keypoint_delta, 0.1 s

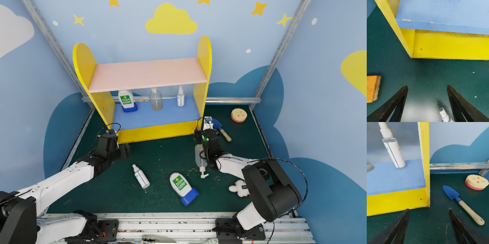R 121 656 484, -4 34 94, 100 2 3, 73. L -309 702 387, -4 73 68, 98 -12 18, 73. Camera 800, 1 78 63, 100 -2 0

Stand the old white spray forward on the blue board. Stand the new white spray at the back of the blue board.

R468483512506471509497470508 L510484494492511491503512481
